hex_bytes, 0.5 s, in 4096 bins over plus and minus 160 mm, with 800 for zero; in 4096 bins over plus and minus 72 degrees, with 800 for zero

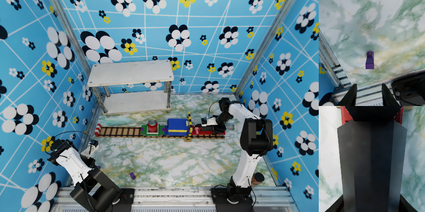R 342 839 488, -24 97 -2, -1 1 100, 68. L -375 785 242, 4 99 13, 94 1 -33, 39. Camera 894, -1 77 64, 100 1 0

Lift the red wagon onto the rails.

80A7FE8078048007FB670800800800800800800974
